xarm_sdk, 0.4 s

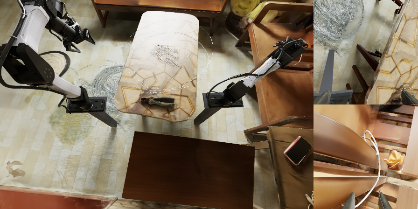R 377 -998 -52, 44 -78 -43, 21 -38 90, 29. L 252 353 200, 12 -32 -94, 22 -91 34, 91. Camera -292 4 785, 34 -1 -94, -4 -100 0
right.set_servo_cartesian([377.0, -998.1, -52.0, 115.7, -0.1, 29.5])
right.set_gripper_position(264)
left.set_servo_cartesian([252.3, 352.6, 200.3, 160.1, -2.4, 14.4])
left.set_gripper_position(843)

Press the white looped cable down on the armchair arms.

right.set_servo_cartesian([371.3, -952.1, 0.2, 113.7, -0.3, 29.0])
right.set_gripper_position(498)
left.set_servo_cartesian([252.5, 352.4, 200.2, 160.0, -2.4, 14.3])
left.set_gripper_position(848)
